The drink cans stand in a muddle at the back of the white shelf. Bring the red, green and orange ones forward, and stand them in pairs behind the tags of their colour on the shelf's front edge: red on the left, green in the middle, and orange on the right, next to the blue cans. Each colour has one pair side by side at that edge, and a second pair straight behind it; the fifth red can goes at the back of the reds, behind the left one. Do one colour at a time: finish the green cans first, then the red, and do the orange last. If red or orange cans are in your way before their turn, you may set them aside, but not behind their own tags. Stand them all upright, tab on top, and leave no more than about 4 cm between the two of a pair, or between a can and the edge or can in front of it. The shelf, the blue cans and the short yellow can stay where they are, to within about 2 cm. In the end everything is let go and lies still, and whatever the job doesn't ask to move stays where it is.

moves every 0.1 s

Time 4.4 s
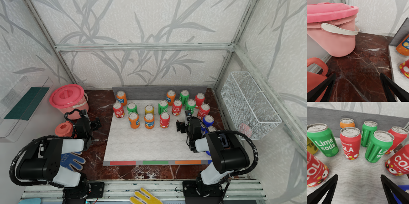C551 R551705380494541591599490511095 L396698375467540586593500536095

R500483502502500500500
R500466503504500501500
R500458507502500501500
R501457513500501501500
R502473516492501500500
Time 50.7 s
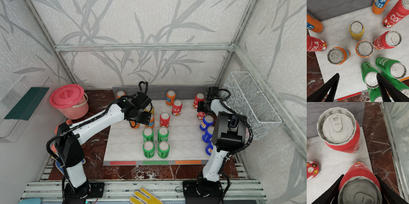C551 R586703396512587548598498480066 L482677365512589543597499474080

R502446511510499498490 L478503503496503504500
R502433513511499497490 L475503506496503503500
R502427512512499497490 L473503508496502503500
R501423509511499497490 L471502511497502503500
R501424504509499498490 L473501511497502502500
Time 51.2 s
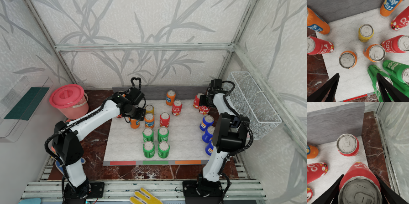C551 R587689399512586550598498480066 L474677371510590543597500476080

R500431501507499498490 L476500509497503502500
R500433498507499498490 L478499509498503502500
R498435495507499498490 L479499509498503502500
R498434494507499498490 L480497511498503501500
R498444496507499498490 L485498507498503501500
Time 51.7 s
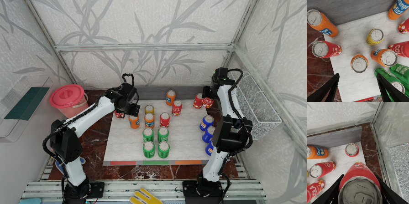C551 R587670399512585552598498480066 L465676378509589544597501477080

R491448492508497498490 L482499510498503501500
R482453487507494498490 L480502512497503501500
R480457486507493498490 L480502511497503501500
R470456485510490498490 L476503516497502501500
R464458483512488498490 L475507517496503502500
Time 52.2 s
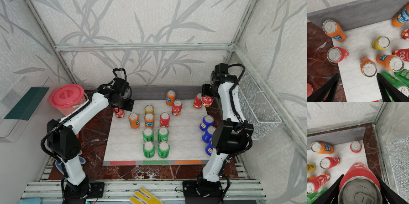C551 R581663394510585551599498484066 L457673385510588547598500479080

R458466481511486498490 L472508521496503502500
R456476480509484499490 L470509522495503502500
R457484482507484499490 L470509521495503502500
R458489482507484499490 L471509520495503502500
R458488482507484499490 L473516517494503502500
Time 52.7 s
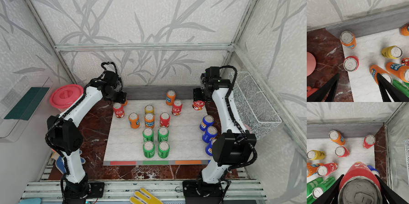C551 R565662385501586551600498501066 L445671398508586550598501482080

R457486482508484500490 L474523515494504502500
R458483483509485500490 L483532507493504501500
R458484482508485500490 L491536502494504501500
R458486482508485500490 L499530498495505500500
R459488482507485501490 L502525495494504500500
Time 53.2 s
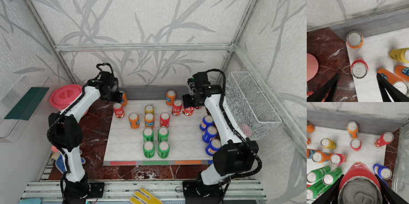C551 R548662376492586550598498519066 L439677402507587549598502482080

R460490481506485501490 L502518495495504500500
R460490481506485501490 L501516495495503500500
R459491480505485501490 L501517494494503500500
R459493479505486501490 L501517493493503500500
R460493479505486501490 L500517493494502500500
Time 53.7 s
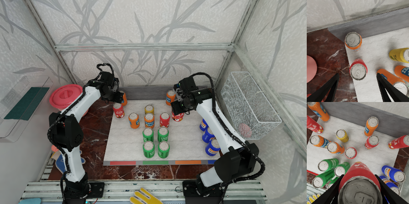C551 R532664367483587546593499537066 L439678403509587549598501480080

R461493480505487502490 L499514493494501501500
R461491481505488502490 L498509494496501501500
R461490481505488503490 L498503497
R461489480506488503490
R462489480506489503490
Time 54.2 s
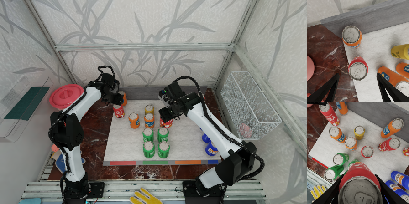C551 R515665358475588540584499554066 L439681401509589545598501478080

R462489480506489503490
R462489481506489503490
R462489482505489504490
R461489483505490504490
R459488485505490504490
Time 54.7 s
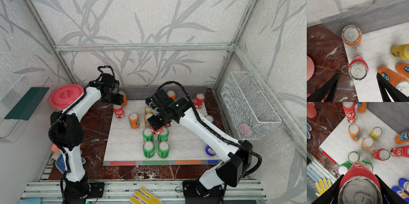C551 R501665348469588535574499568066 L439681401509589545598501478080

R457488486505489504490
R456486487506489505490
R457485486506489505490 L500498500
R456485486506489506490 L500498500
R455484486506489506490 L500498500
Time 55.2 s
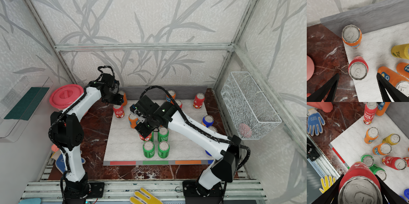C551 R485666339464589529561499579066 L439681401509589544598501478080

R455486485505489506490 L500498500
R456486486505489506490 L500498500
R468486491504492506490 L500498500
R472489493504493506490 L500498500
R475490494504494506490 L500497500
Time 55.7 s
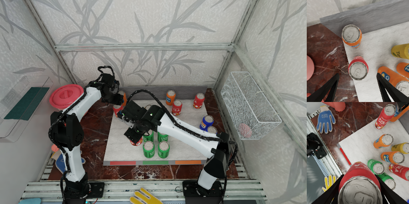C551 R474667333461589525552499586066 L439681401509589544598501478080

R473490493504493506490 L500498500
R473490493504493506490 L500498500
R478487497504495507490 L500497500
R481487499504496507490 L500497501
R482488500505496507490 L500498501
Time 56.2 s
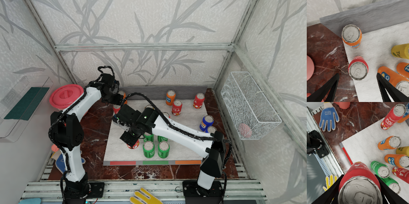C551 R470669330462590522548499588066 L439682401509589544598501478080

R481489499505496507490 L500497501
R480491499504495507490 L500498501
R480492499504495507490 L501497501
R481492500504495507490 L501497501
R483491500504496507490 L501498501
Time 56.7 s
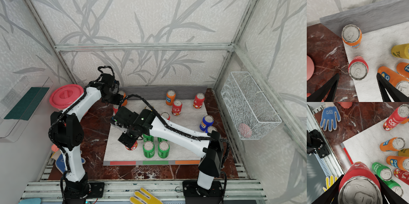C551 R468670329461590521546499589066 L439682401509589544598501478080

R485489500504496507490 L501498500
R486488501504496507490 L501498500
R487489501504497507490 L501498501
R487489501504497507490 L500498500
R487489501504497507490 L500498501
R489490501503497506490 L500498500
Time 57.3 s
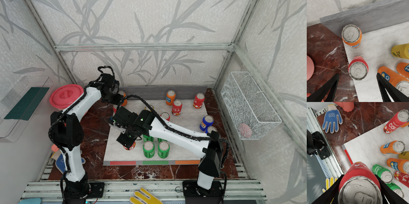C551 R465669329458588522544499590066 L439682401509589544598501478080

R493492501503498504490 L500498500
R497494501502499503490 L500498501
R499495500 L500498501
R500496500
R502497499
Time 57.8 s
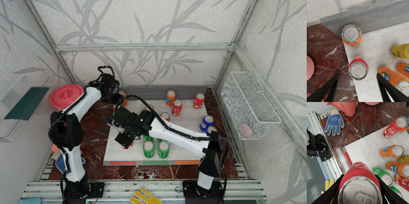C551 R463668329455586523543498590066 L439681401509589544598501478080

R502497499
R502497499
R502498499
R502498499
R502498499
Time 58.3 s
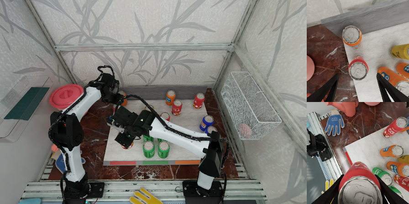C551 R463668329455586523543498590066 L439681401509589545598501478080

R502499500
hold
R501502500
R501502500
R501502500
R501502500
R501502500
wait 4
R501508500 L500511500
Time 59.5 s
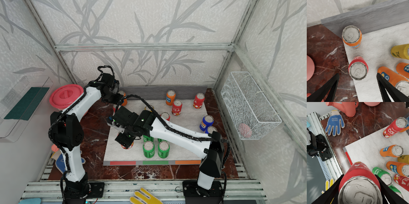C551 R463667329455586523543498590066 L439681401509589545598501478080

R501515500 L500523501
R500528500 L500536501
R497533501 L499546501
R493536503501500503490 L500543503
R491535504502500504490 L500539505
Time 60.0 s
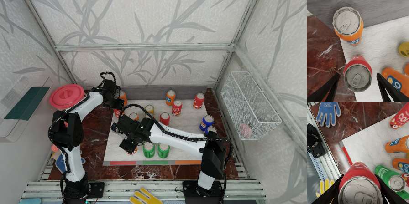C551 R467681327460589521543498590066 L439692399508590543598501478080

R488532505502500506490 L500532507
R488533506503500506490 L500530506
R488532506503500506490 L500524505501499500470
R488532506503500506490 L499521503499499500470
R488529506502500505490 L499519501498499500483
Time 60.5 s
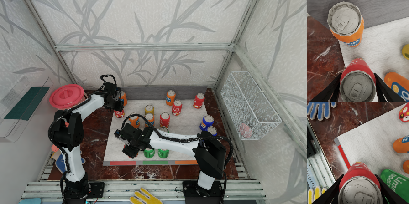C551 R467697327458588522543498590066 L439696401509588546598501478065

R488529505502500504490 L499518500499500500485
R489524505501500503490 L500503504502500500485
R491522505 L501489508505500499485
R492518504 L502482510506500498490
R495515502500500500490 L502471509508500498490
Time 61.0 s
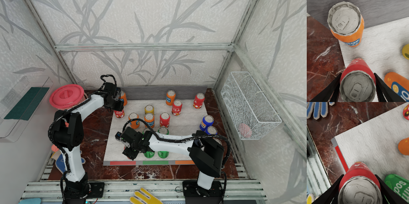C551 R465703328455586523543498590066 L439696401509588546598501478065

R499515500499500498490 L503461508509501498490
R501514499498500497516 L503452504510502498490
R502513499498500496516 L504444500511502497490
R502511499498500497513 L504443493510504498490
R504510498498500496500 L505447488509505498490
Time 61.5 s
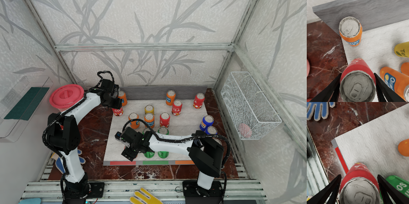C551 R465703328454586524543498590080 L438685398510587548597501478065

R504498498498500497500 L505457484507506498490
R504487498499500497500 L507465482506507498490
R503473499 L507474483505507498490
R503463499499500498500 L507482483504507499490
R505467498498500497500 L506489486503506499490
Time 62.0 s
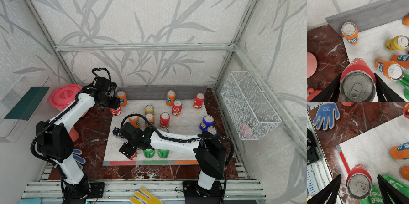C551 R462691329450583526543498590080 L438675390513586550596502473065

R515473502497502495500 L506490486503506499490
R522478507496504493500 L507488485504506499490
R522489506496504492500 L507487489505505498490
R527497515496506493500 L507485487505506498490
R531505521496508493500 L507486486505506498490
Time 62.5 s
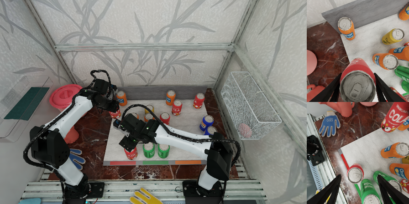C551 R466679333450582528547498588080 L439673383514586548595502469065

R536510527496510493500 L506487482504507499490
R537512529496511493500 L507488479503507499490
R537514526496510493500 L507488479503508499490
R538517525495510493500 L507489479502507499490
R539520524494510492500 L506490479502507499490
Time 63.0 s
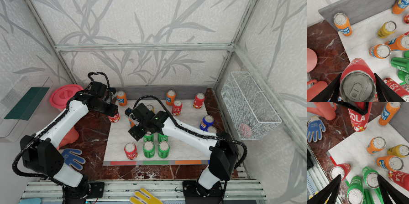C551 R478677347455582536561498579080 L439670374516587547593502463065

R539521524494510492500 L507490479502507499490
R539520523494509493500 L506491478502507498490
R538519523494509493500 L506491478502507498490
R538517523493509494500 L506491479502507498490
R537515522493509494500 L507491479501508499490
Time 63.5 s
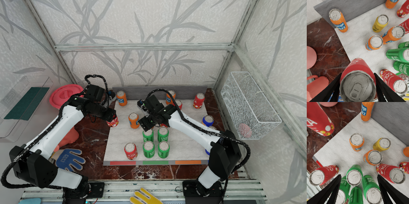C551 R491678360463583542573498569080 L439667364519587545591502458065

R536514523493509495500 L507491480501508499490
R534512524494509496500 L507491480501508499490
R532511525494509496500 L507491479502507498490
R531512526494509496500 L507491479502507498490
R531514526493508496500 L507492479502507498490
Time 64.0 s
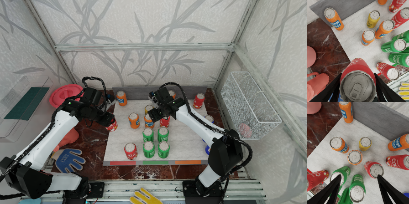C551 R503676370469582548582498558080 L440663356521588543588503452065

R532518526492509496500 L507492480501507498490
R532519526492509496500 L507493480501507498490
R531518526492509496500 L507493480501507498490
R531517526492509496500 L507492479501507498490
R531517526492509496500 L507492479501507498490
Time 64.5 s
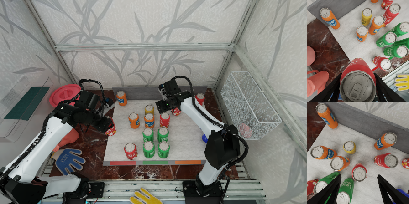C551 R516674384477582552590498544080 L441659346524587542584502446065

R532519525491509497500 L507493479501507498490
R533520525491510497500 L507493480501507498490
R534520525491510497500 L507495480501507498490
R533520525491510497500 L507496479501507498490
R533520526491510498500 L507500479501507498490
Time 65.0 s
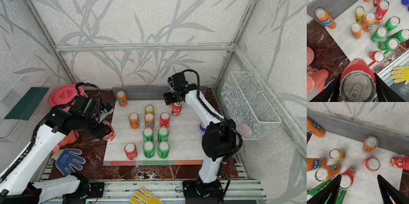C551 R528673396484582555595498531080 L441656337527587541580503441065

R531522524491510498500 L507504480500507499490
R524524515490508498500 L506505487500505499490
R520529511490507498500 L506507491499504499490
R517532508490506498500 L506509495500503499490
R517533509490507498500 L506509496500503499490
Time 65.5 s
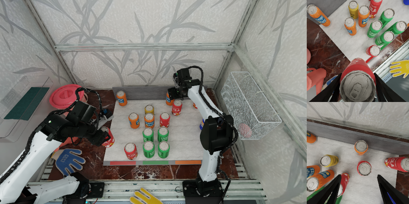C551 R536673404488582556597498524080 L442658330528588537577502436065

R518532509491507498500 L506508498501502498490
R514528506492505499500 L506504501
R510529503492504499500 L507505504501501498490
R508529502493503499500 L508506505
R506532502493503499500 L507508506500501499490
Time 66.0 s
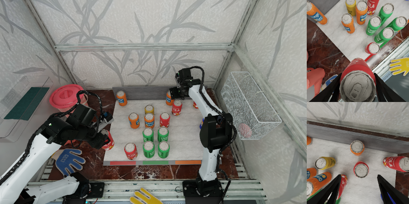C551 R538675406490582556598498521080 L441660328528589535576502435065

R507536502492503499500 L508509506
R507540500491503498500 L508507507500501498490
R508540499491503498500 L508507508
R507538499491503498500 L508505508
R507535498491503498500 L509504508
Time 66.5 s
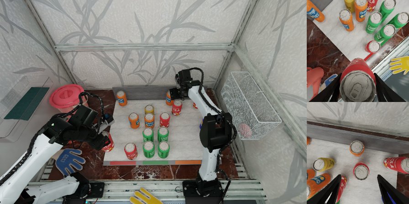C551 R538677407490582556598498520080 L441662327527590534575502434065

R507532499491503499500 L509502509
R507532498491503499500 L509502509502500498490
R507532497491502498500 L509502509502500498490
R506529497491502498500 L508502509502500498490
R504519496494501499500 L507502509
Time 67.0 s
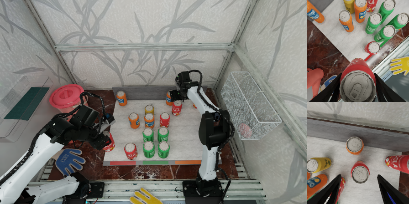C551 R540684407492585551598498519080 L442663328528590534575502434065

R502507496497501500500 L505501507
R501500497 L503500504
R500497498 L501499501
R500497498
R500497499
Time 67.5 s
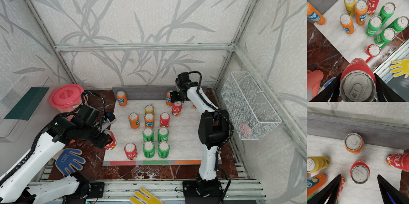C551 R540686406492587549598499518080 L443663330529589535576502435065

R500497499
R500496500
R500497500
R500497500
R500496500
R500497500
R501508501 L501505497501500499490
R501520501 L502510496502501497490
R501533502 L503522496503501497490
R500537504 L505527500503500497490
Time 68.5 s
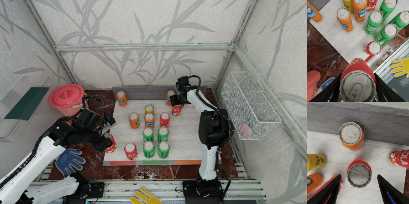C551 R541695404493588546598499517080 L443669327529589534575501434065

R499535508504500500500 L507532504503500497490
R499533511505500500500 L508533508503500498490
R498526513505500500500 L507533510504499498490
R498525512504499500500 L507532510504500497490
R498520510502499500469 L506531510505499497490
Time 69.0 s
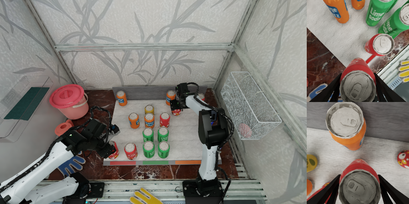C551 R541704404493587549599499517073 L443686326528591531575500434065

R498516507501499500469 L506530511505499497490
R499511506501499499483 L506523510505500497490
R499509506501499499485 L506518511506500497490
R498494509504499500485 L506510511506500497490
R497479512506499500485 L505506510505500497490
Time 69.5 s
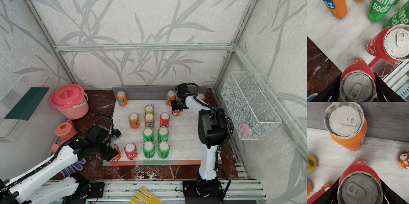C551 R541704404492587549599499517065 L444696327529590533575500434065

R497465515509499501490 L503506507503500498490
R497461516510499501490 L502506505
R496447518511499501490 L500507501501500501490
R496433520512499501490 L499508499499500502490
R496421521513499502490 L497509497
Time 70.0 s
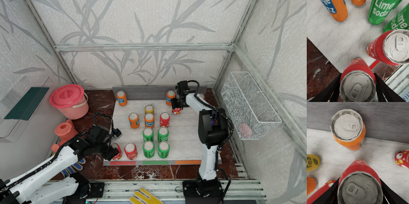C551 R541698405493587548599499517065 L445696328531588535575500434065

R496432518513499502490 L496509498
R497434512510499501490 L495510497498500503516
R498435507508499500490 L495511496497500503516
R498435507507499500490 L494511495497500504513
R497434507508499501490 L494510494496500504500
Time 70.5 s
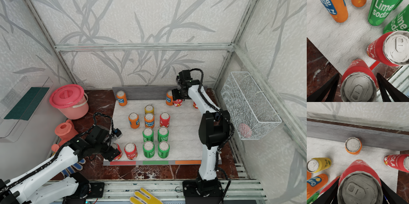C551 R541680407492585552599499517065 L445696328532588536575500434080

R498437505507499500490 L494510494496500504500
R498449503505499500490 L493510494496500504500
R493453500506499500490 L494505494496500504500
R487459496505499500490 L494499494497500504500
R486464494504500500490 L495494494497500503500
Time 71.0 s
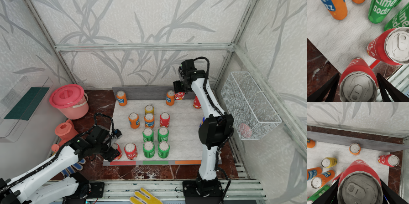C551 R541662405492584554599498517065 L444697327530589534575500434080

R475468491506500501490 L496478498
R465475487507499502490 L498462501
R460483483506500502490 L497454507501498500500
R460481480507500503490 L493456509500497501500
R473474489509501503490 L490474504498497502500
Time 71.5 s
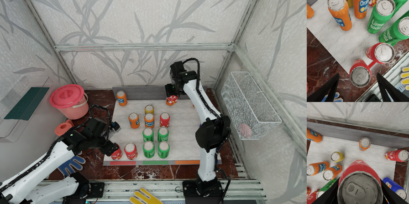C551 R528663396491586550598499520065 L445682331531587538577500436080

R475473490510503503490 L486485511497495502500
R473476489510503503490 L483491517498493502500
R468483485508503502490 L481492526499491501500
R460485482507501503490 L483490530501491500500
R459485483507502503490 L484490531501491500500
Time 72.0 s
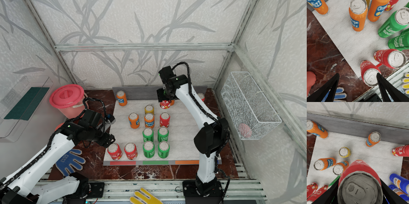C551 R516664388491587548598499520065 L438680339525589539585500447080

R462486483507503503490 L485489533502491500500
R465484482507504503490 L485488535503491499500
R466484481507504502490 L484489535503491499500
R466483480507504502490 L483489536503491499500
R466483480507504502490 L484489536503491499500
